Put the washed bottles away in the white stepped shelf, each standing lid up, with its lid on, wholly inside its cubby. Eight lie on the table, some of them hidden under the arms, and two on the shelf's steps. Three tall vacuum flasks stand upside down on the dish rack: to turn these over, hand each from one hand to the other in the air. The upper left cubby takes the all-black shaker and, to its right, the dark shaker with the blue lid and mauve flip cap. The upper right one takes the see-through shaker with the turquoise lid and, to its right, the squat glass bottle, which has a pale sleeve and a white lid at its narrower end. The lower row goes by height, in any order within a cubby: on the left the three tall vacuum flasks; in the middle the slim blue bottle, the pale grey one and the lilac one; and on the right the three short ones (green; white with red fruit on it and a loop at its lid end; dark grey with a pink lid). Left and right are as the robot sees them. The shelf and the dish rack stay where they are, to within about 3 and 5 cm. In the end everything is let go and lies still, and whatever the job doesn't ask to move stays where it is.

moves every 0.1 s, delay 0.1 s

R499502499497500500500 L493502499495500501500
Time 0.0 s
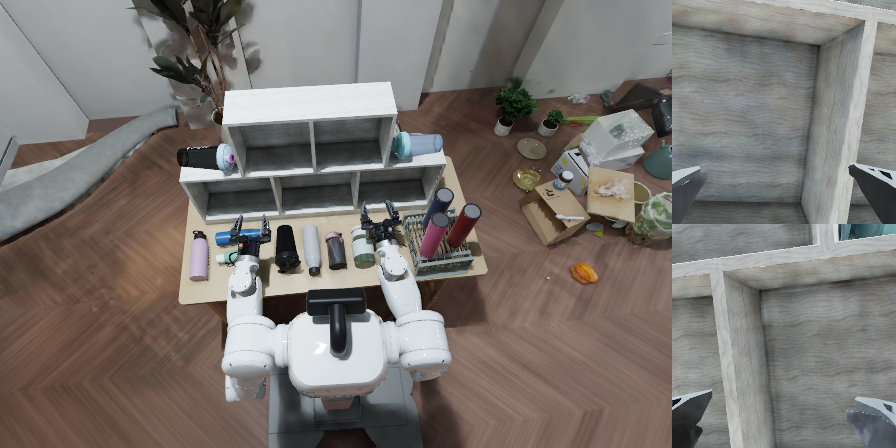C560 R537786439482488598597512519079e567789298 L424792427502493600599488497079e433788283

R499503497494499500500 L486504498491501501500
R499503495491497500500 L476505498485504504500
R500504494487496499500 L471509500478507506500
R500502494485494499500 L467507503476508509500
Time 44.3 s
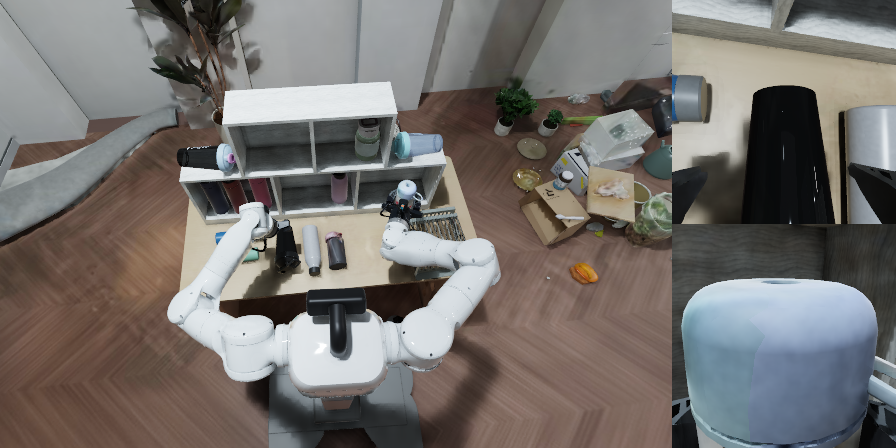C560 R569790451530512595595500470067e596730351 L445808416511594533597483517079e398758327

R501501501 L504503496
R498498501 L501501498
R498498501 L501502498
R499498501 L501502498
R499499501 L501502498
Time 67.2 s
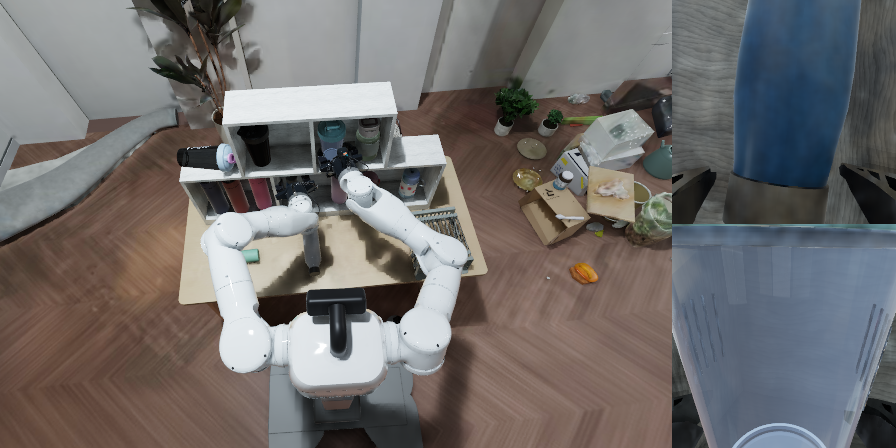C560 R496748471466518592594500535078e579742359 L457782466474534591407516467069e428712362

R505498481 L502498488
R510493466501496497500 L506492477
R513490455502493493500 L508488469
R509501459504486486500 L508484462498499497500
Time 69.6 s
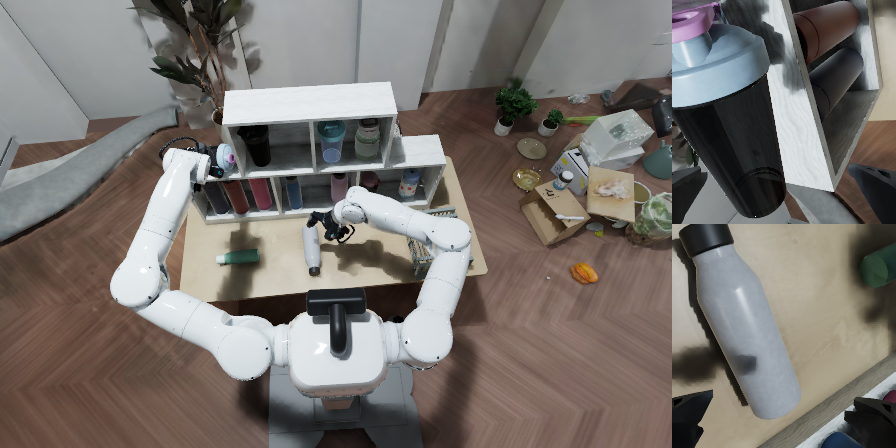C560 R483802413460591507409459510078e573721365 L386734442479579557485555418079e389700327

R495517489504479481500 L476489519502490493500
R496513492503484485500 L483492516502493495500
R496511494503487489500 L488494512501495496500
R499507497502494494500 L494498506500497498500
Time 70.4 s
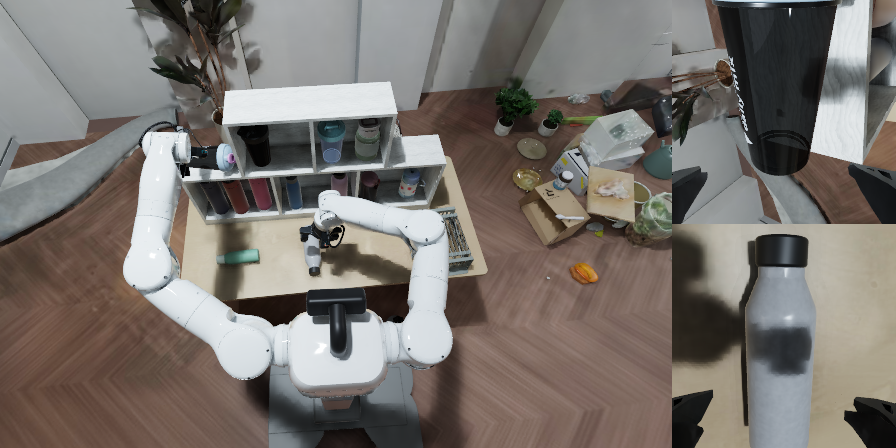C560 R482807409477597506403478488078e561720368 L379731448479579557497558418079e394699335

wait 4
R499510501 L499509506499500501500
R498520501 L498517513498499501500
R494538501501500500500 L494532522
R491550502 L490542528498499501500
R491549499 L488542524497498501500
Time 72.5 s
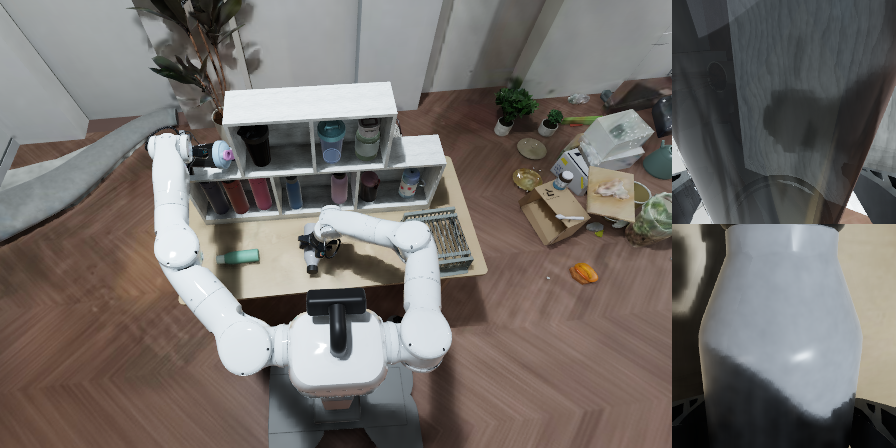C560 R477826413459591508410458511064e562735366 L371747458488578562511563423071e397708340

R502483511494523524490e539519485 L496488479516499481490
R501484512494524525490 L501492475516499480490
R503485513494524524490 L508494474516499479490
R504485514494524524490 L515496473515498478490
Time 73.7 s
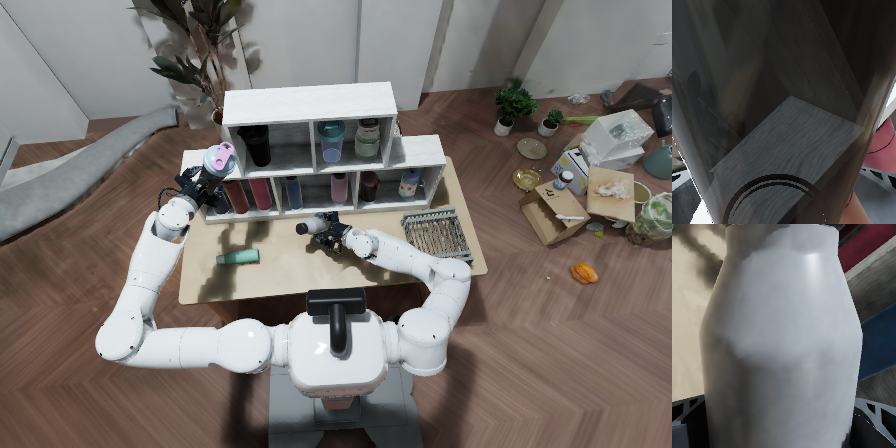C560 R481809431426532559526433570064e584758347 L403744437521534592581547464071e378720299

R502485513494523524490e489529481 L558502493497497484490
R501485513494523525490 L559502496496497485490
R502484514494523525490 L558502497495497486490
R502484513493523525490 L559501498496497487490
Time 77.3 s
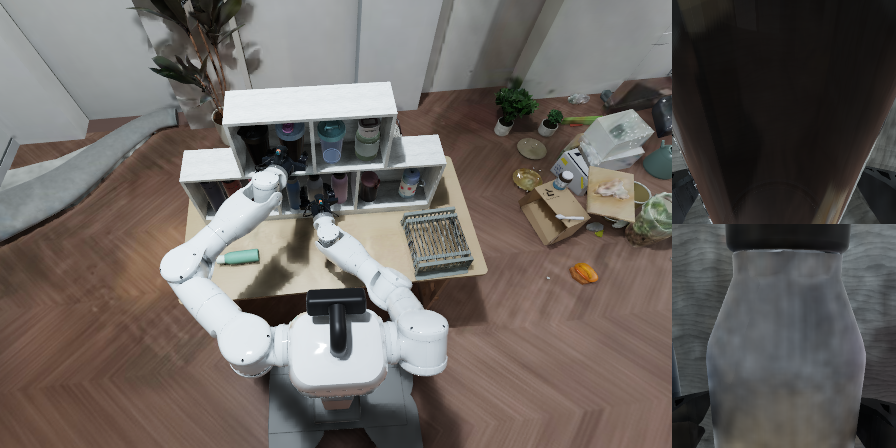C560 R479801468477509597597501523078e542770347 L463749468523535591597500475078e400728345

R501503494 L498500489
R501501490 L495496479
R504500481 L489491462497504503500
R505497474 L486490449495507507500
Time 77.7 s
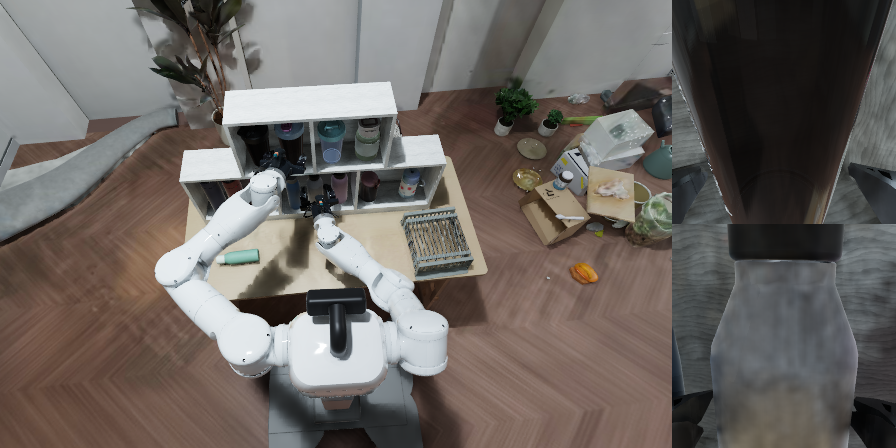C560 R480800464477509597597501523078e547772345 L461747459524538589596501473079e395727340

R507496467497498499500 L481505451493512514492
R508494463496496500500 L482526457489517520492
R515489468493491502500 L476542464488516522500
R522487474488487502500e550501481 L475545467489516521500
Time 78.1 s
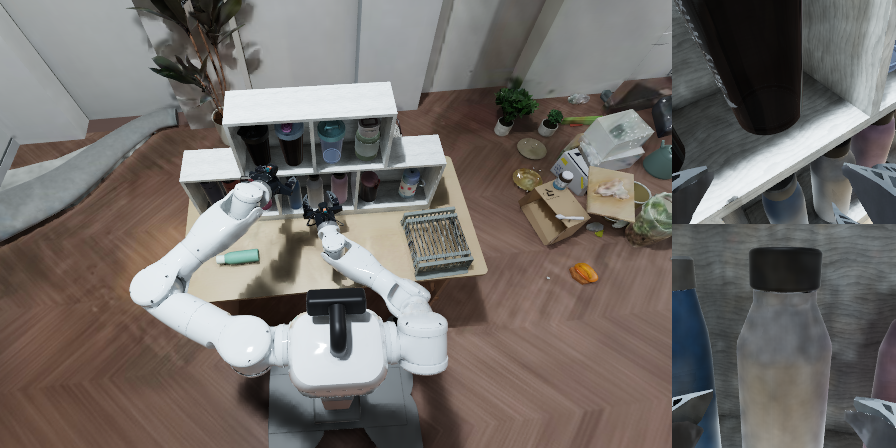C560 R483796451470515594595503530078e562775339 L453755441530557577586520452071e387722328

R531480484487484503500e552491487 L474549468487515520500
R532477487486483504500 L474548469487515520500
R532477489485483503500 L472546471487515519500
R525476488485482503500 L470546472486514519500
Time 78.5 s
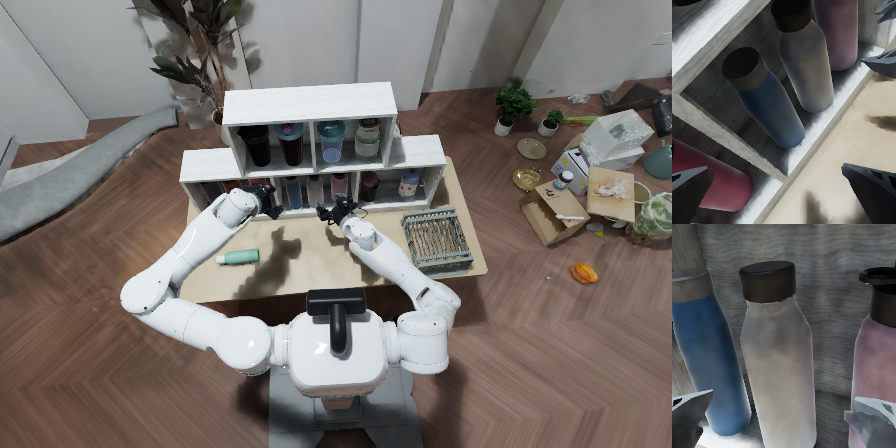C560 R494788443443535574582518554078e582769337 L442776426525580554560531426071e385719324

R515479485484483502500 L467546473485514519500
R506481481484483501500 L468545473483514519500
R487486475484484500500 L465544474482514519500
R477492472484487499500 L463543475481514519500
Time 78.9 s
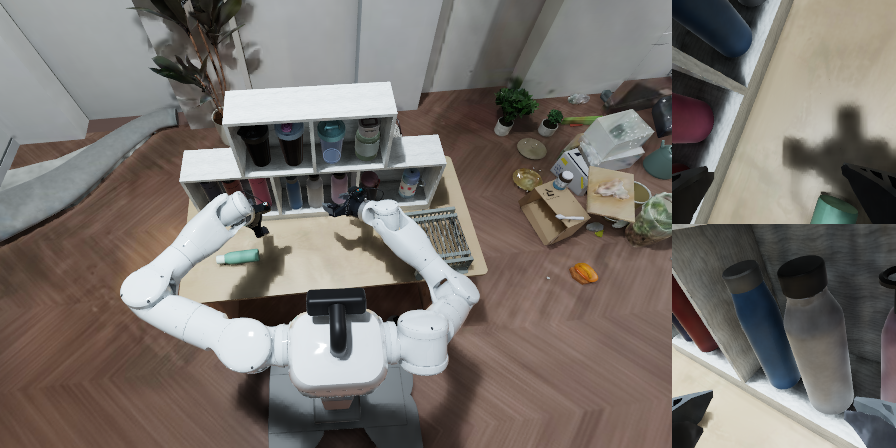C560 R495782435429549551569532565078e587763341 L431792416513594531537525410071e386716327

R466496471487489500500 L460541477480512519500
R466500475489492499500 L460537478480511518500
R472503481492494499500e494489514 L468527485484507513500e514503520
R478502486495496499500e500485512 L475520490488504510500e511506515
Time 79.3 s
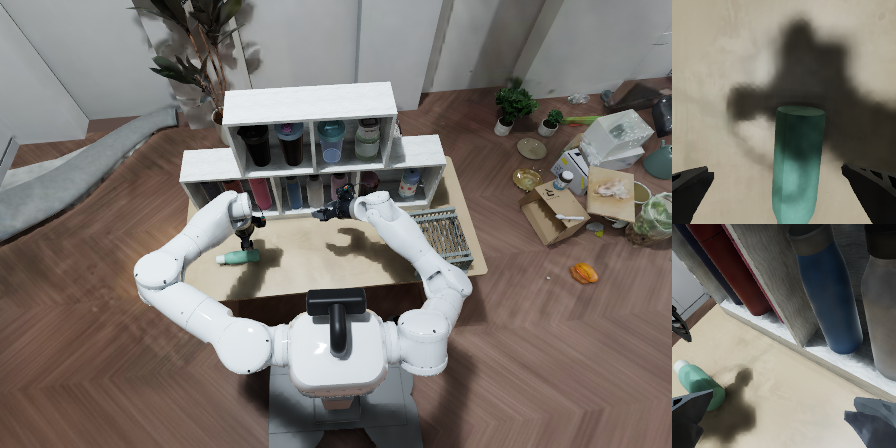C560 R482780424424556533560543567078e583760346 L416806407493600504518505402071e391714335

R494505494498499497500 L489512494494502504500
R498503497 L496505497
R500502499 L499502498
R500502499 L499502499
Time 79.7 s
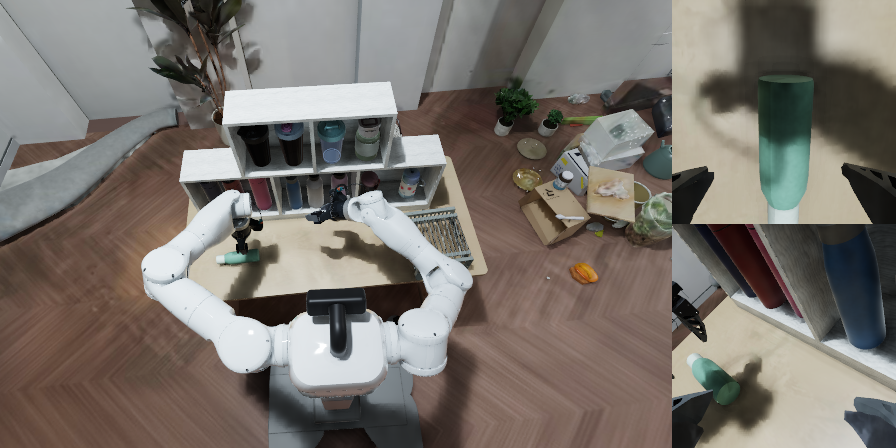C560 R480781423425558532561542567078e583757348 L413809406490599499516501401071e393715338

R500503499 L499502499
R500503499 L499502499
L500501499
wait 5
L499510498
L497520496500501500500
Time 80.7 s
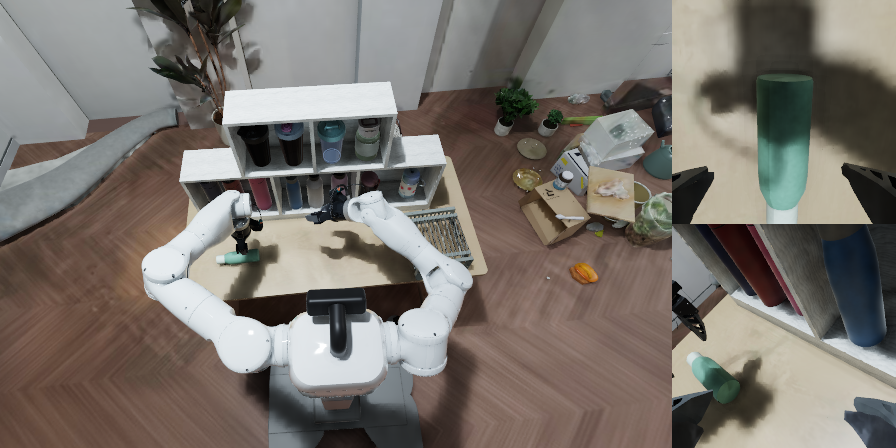C560 R481781422425558531561542567078e583757348 L413811405490599499516501401071e393718338

L495538494
L493550495499501500500
L494548494
L495541496
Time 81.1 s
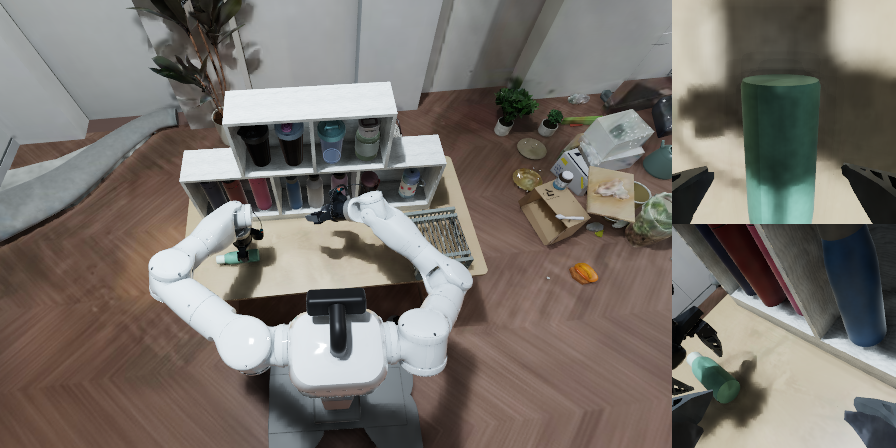C560 R481781422425558531561542567078e583757348 L411829403490599498514500401071e394723340

L496528499
L498519499
L499509501501500500460
L500503501501501500460
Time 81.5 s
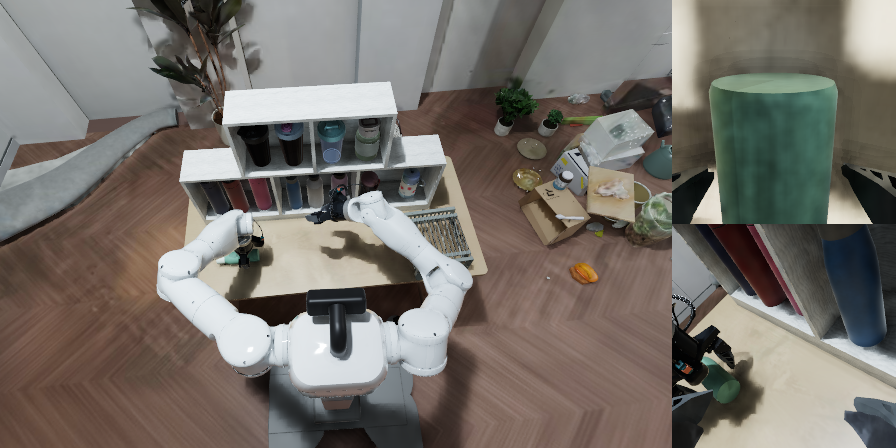C560 R480781422425558531561542567078e583757348 L410836403489599498514500401054e396727341

L500500501500501500460
L500499501500500500460
L501491502502503502460
L503483502504507503460
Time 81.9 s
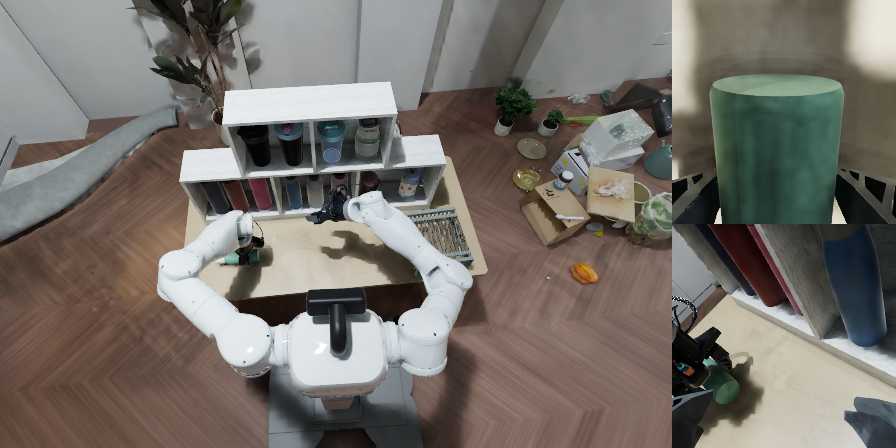C560 R480781422425558531561542567078e583757348 L410835403488599499512500401051e395727341

L515478508510516506490e491491491
L524478512514523509490e493492493
L540479512514527509490
L544480514514528510490
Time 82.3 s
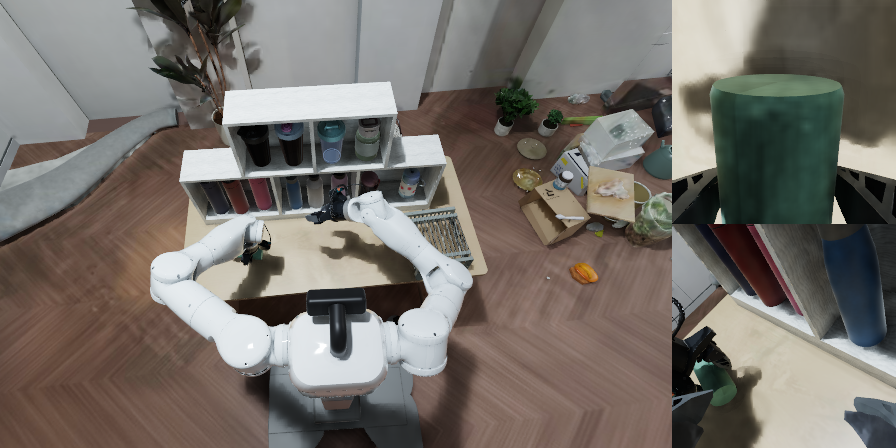C560 R480781422425558531561542567078e583757348 L420826408477594523477518404051e395723340

L547481514515529510490
L546481514515529510490
L545481513515528510490
L544479514515528511490
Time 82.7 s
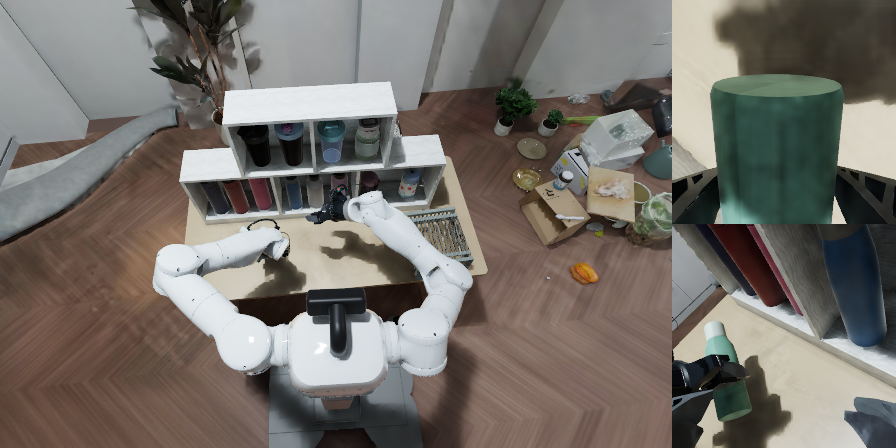C560 R480781422425558531561542567078e583757348 L438818415478582552437529428051e399719345

L543479512515528511490
L543478512516528511490e512495510
L542478511516528511490e511495509
L542480509515527510490
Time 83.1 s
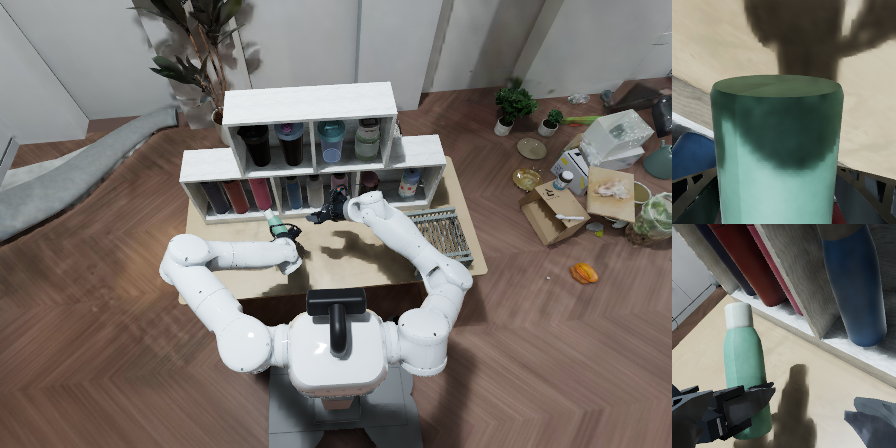C560 R480781422425558531561542567078e583757348 L454810420490567574412529462051e404716349

L539479509515526510490
L537477510515526510490
L528482507511520507490
L519486506508513505490e503497502
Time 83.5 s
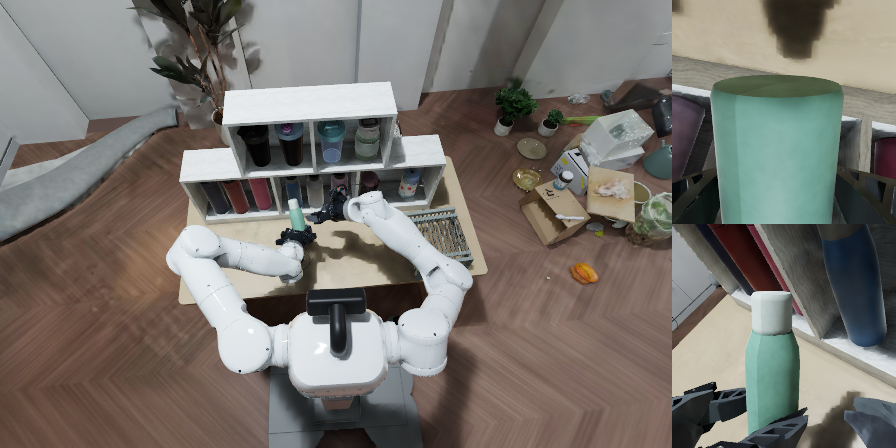C560 R480781422425558531561542567078e583757348 L469803424510552585402520500051e408713353

L509492504505506503490e500501500
L502497502
L501498501
L501497502
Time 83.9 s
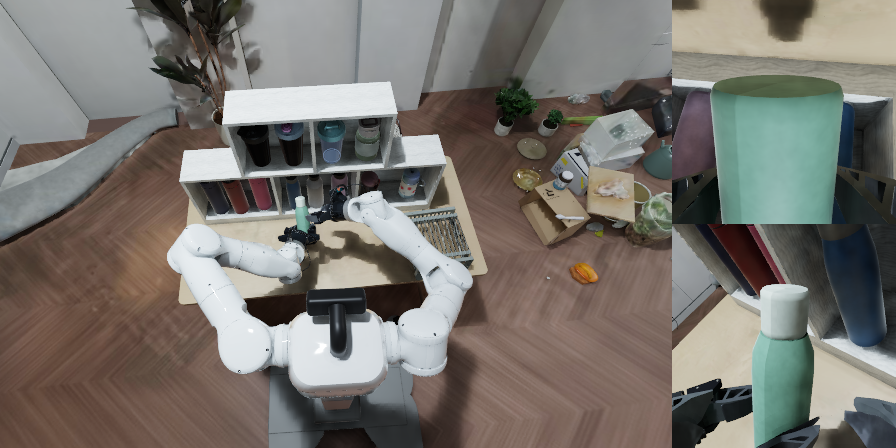C560 R480781422425558531561542567078e583757348 L471801425513549586402517505051e409712353

L501497502
L501497502
L501498502
L501498501
hold
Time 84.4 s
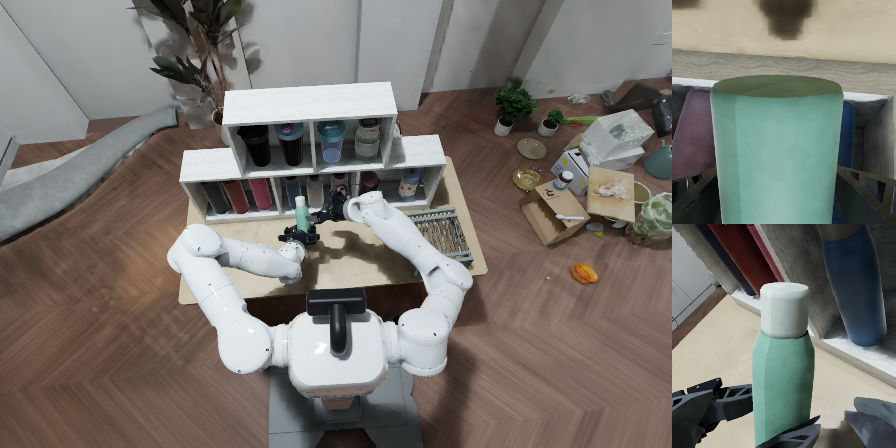C560 R480781422425558531561542567078e583758348 L471801425513549586402517506051e409712353

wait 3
R494504503
R487509505500501499500
R478516510
R471521513500501499500e480494516
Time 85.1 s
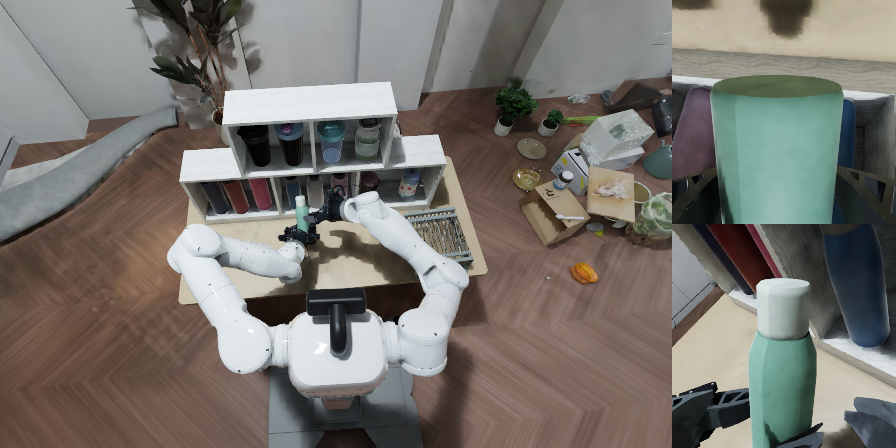C560 R474786425426559532562542566078e578758351 L471801425514548586402517506050e409712353

R473521512e481491516
R479518511
R486512509
R489508506 Le496503497
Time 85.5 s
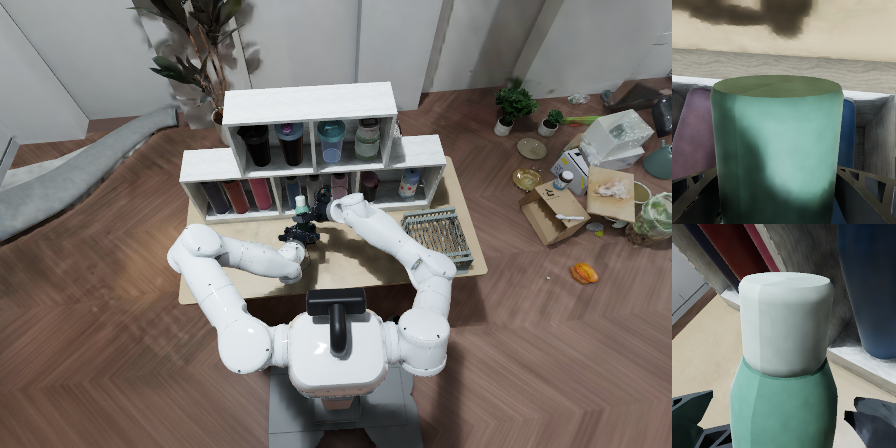C560 R466793428426559532562542566078e572757354 L471801425514548586402517506050e409713353

R495503504501500500460 Le495504497
R498501502501500500460 L499502499
R501500502500501500460e503493503
R499498500500500500460e503493503
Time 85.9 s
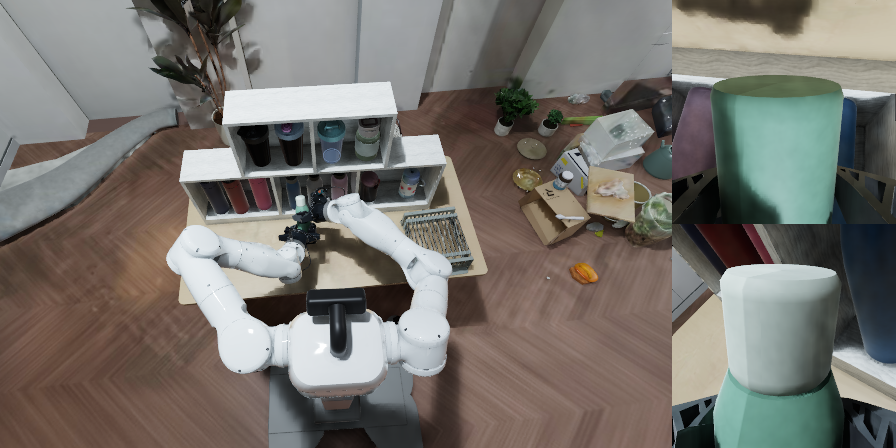C560 R465794429427560533563542566050e570756355 L471801425514548586402517506050e408713353

R499498500501500500460 L500500500500500500529
R499498500501500500460 L499500500500500500529
L497496491499500500524
R500497502 L496492481499500500506
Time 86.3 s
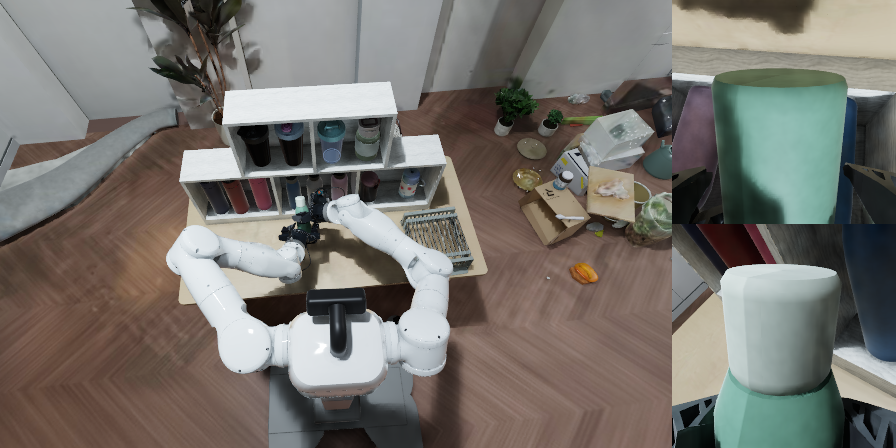C560 R465794429427560533563541566050e571756355 L471800424514548586402517506078e407712351

R508499503502502500490 L492482467501501501500
R517501505503505499490 L487475456501502501500
R534504508506509498490e525501488 L466486471503506503500e461488462
R544504510509511498490e531502482 L447497491507510506500e453496450
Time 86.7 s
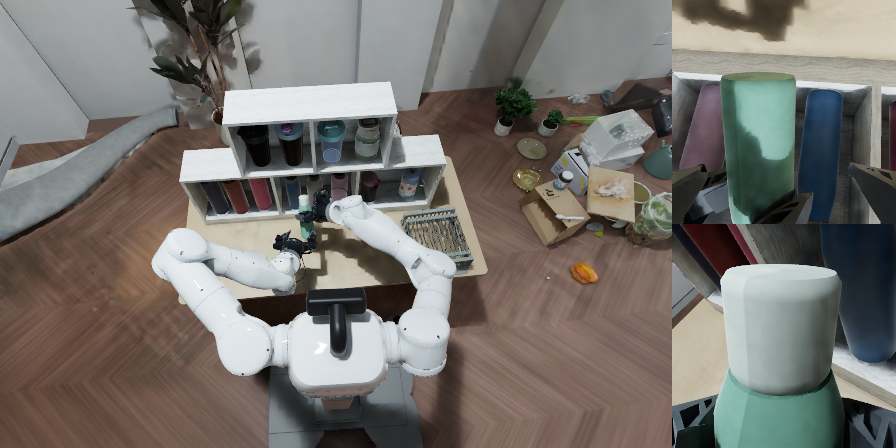C560 R471793431429558541568537564050e576756353 L466791411519545587402515513079e399707342

R556508511510513496490 L432509504507508508500
R561508511510514497490 L432510511507508507500
R564507512510515497490 L433508511508507507500
R564509512510515497490 L434507507509507508500
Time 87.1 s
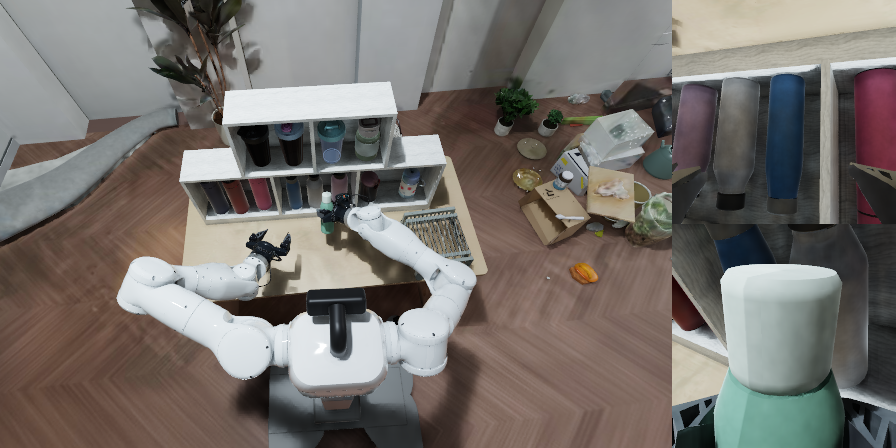C560 R498796439444551566582524552050e590757343 L438794413529536589405501531079e385708323

R562508511511515497490 L450504501507505506500e486508470
R563509512511515496490e519505473 L463502498505503504500e489508475
R563508512511515496490e514506475 L483499498503501501500
R564507512510517496490 L492500501
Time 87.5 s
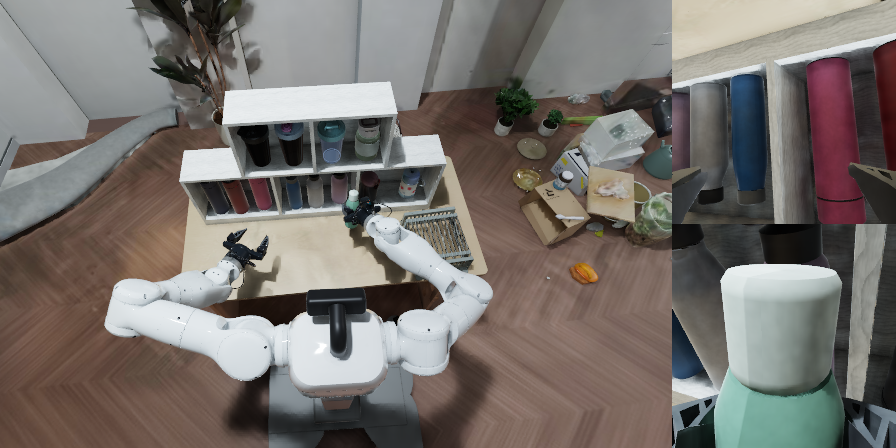C560 R520797445460541582591513538050e597758335 L426795412531532589406495534079e382710315

R563507512510517496490
R562506514511517496490
R561507513510516495490
R558506512509515495490
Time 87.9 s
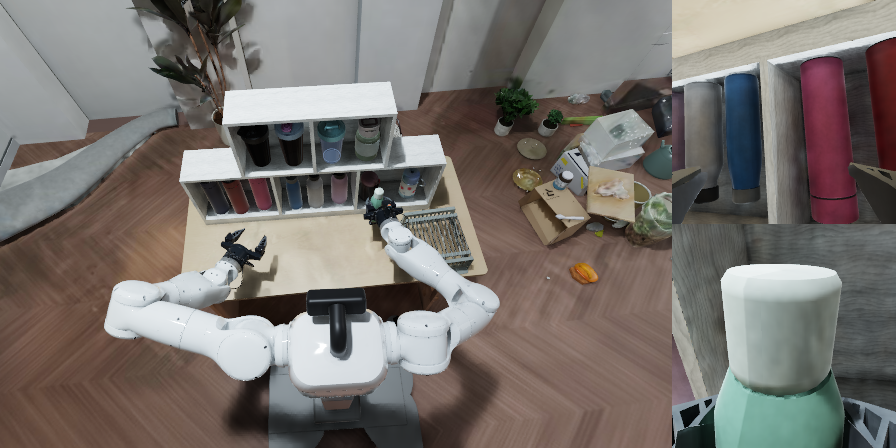C560 R547799452486526595599503514050e600760329 L426795412531532590406495534079e381710314

R545504510507512497490
R531504507505509498490e495508497
R514502503503504499490
R505502500
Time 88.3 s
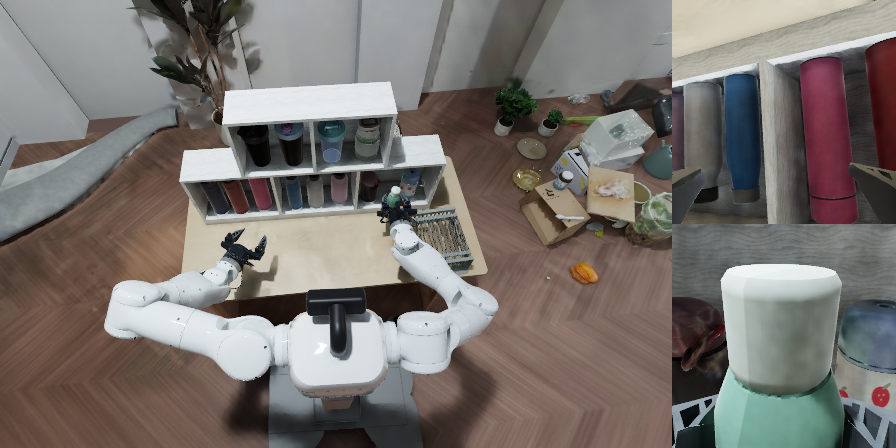C560 R557800455496521598600500504050e599761328 L426795412531532590406495534079e381710314

hold
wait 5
R502500510500501500490
R502501519500502500490
R501501533
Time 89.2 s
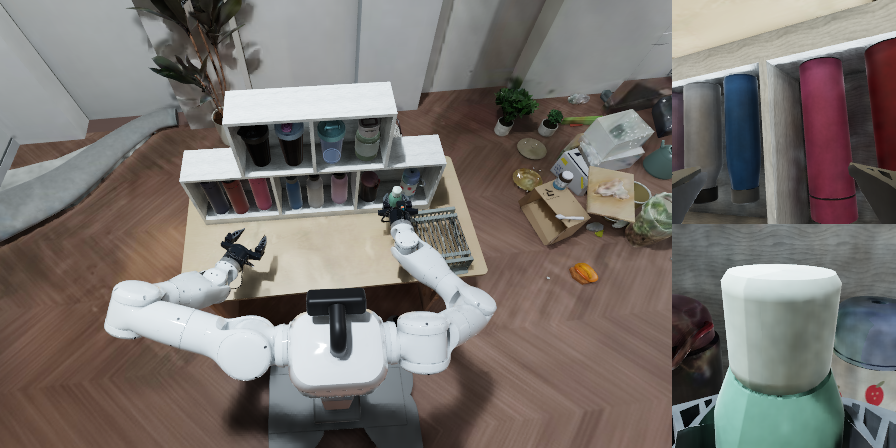C560 R558801459497520598600500503050e596763331 L426795412531532590406495534079e381710314

R500501542500502500490
R501501538
R499502531
R501506518
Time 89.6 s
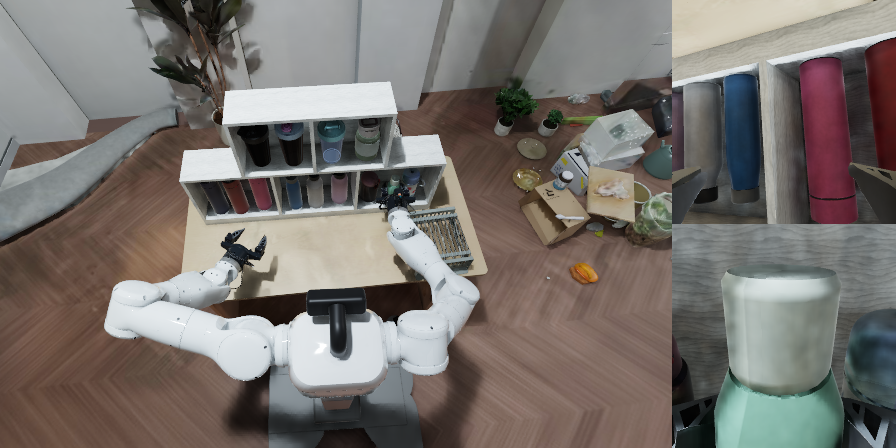C560 R558803474499520598600501501050e587764339 L426795412531532590406495534079e381710314

R500507509
R499506503500500499515
R499503501500500500515
R499500501500500500513
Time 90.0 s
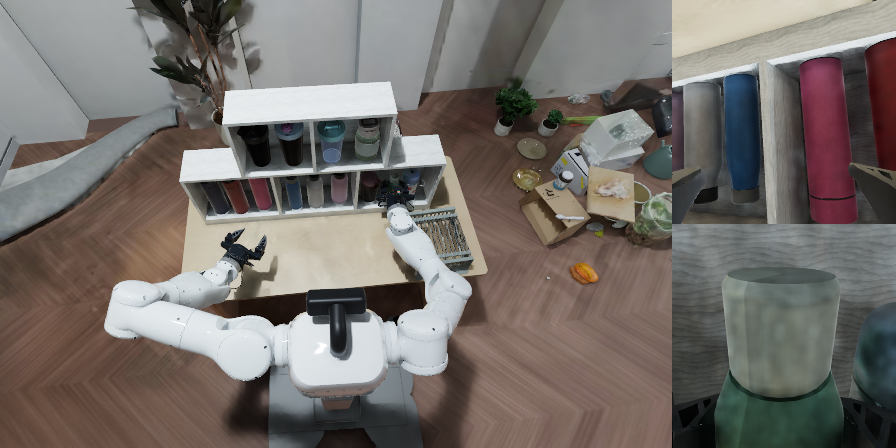C560 R558804475499520598600500501063e584764342 L426795412531532590406495534079e381710314

R500502500
R499500492
R499498484
R499494469
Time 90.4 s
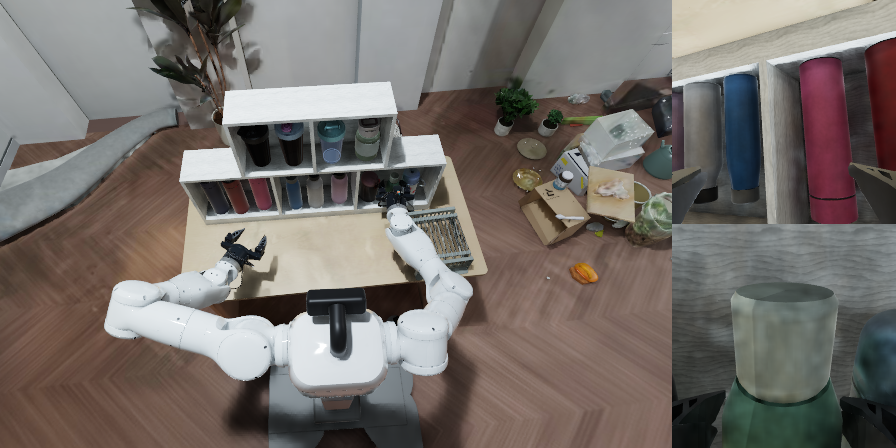C560 R557803473500520598600500500064e588764338 L426795412531532590406495534079e381710314

R499490457
R506491448502493500500
R512492443504488501500
R525497444505486499500e541476450
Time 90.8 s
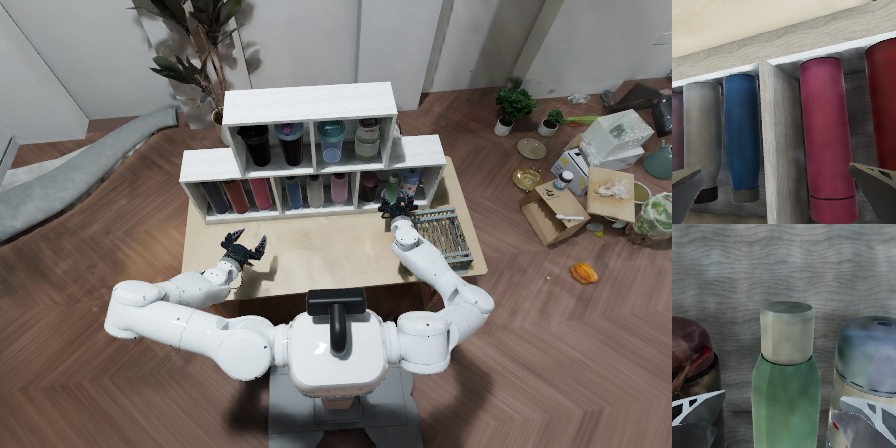C560 R561796451488513598599501512064e603758324 L426795412531532590406495534079e381710314

R525497448505483498500e534471455
R524501460502488498500
R517501471501493498500
R506501485500496499500
